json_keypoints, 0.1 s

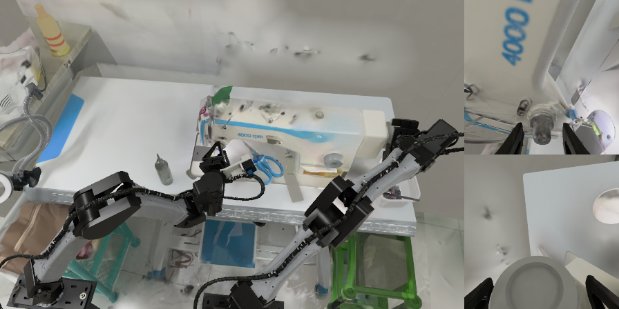R 481 -631 136, 81 3 -59, -59 2 -81, 93. L 418 -146 96, 100 0 -1, -1 -35 -94, 41. Camera -164 -241 931, 56 6 -83, 10 -99 0
{"right": {"points": [384.1, -634.8, 206.8, 514.4, -631.6, 182.0, 448.0, -629.7, 90.7]}, "left": {"points": [297.5, -145.8, 97.3, 417.2, -156.7, 67.1, 417.9, -135.0, 124.5]}}

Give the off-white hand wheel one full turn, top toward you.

{"right": {"points": [386.0, -634.2, 209.4, 516.4, -630.7, 185.3, 450.2, -629.5, 93.4]}, "left": {"points": [297.5, -145.8, 97.3, 417.2, -156.8, 66.8, 417.9, -134.9, 124.8]}}
